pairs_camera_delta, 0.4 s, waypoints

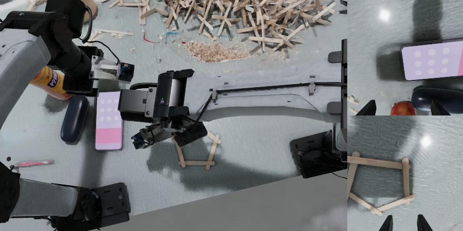R 30 24 642, 12 20 97, -41 -88 23, 29. L -190 -83 666, 10 21 97, -9 98 -20, 62. Camera 707, -11 -20 -97

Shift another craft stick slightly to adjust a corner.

R: position x=-7 y=+6 z=+7 rotation rx=-0.3 ry=-0.5 rz=-2.4 grip=-1 | L: rotation rx=-0.1 ry=+0.3 rz=+0.3 grip=-1
